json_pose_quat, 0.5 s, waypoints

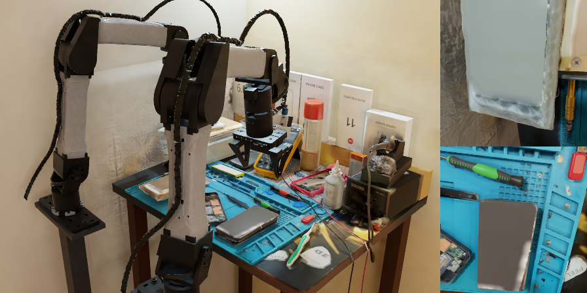R 308 -120 151, 14 3 -99, 17 -98 0, 85. L 359 262 171, 20 35 -92, -1 -93 -36, 44. Camera -397 -781 592, 61 70 -38, 75 -66 0
{"right": {"position": [0.308, -0.120, 0.151], "rotation": [0.008, -0.994, -0.087, -0.071], "gripper": 0.085}, "left": {"position": [0.359, 0.262, 0.171], "rotation": [0.179, -0.979, 0.025, -0.096], "gripper": 0.044}}

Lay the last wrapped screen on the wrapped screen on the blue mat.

{"right": {"position": [0.308, -0.119, 0.151], "gripper": 0.084}, "left": {"position": [0.360, 0.262, 0.171], "rotation": [0.176, -0.979, 0.024, -0.099], "gripper": 0.093}}
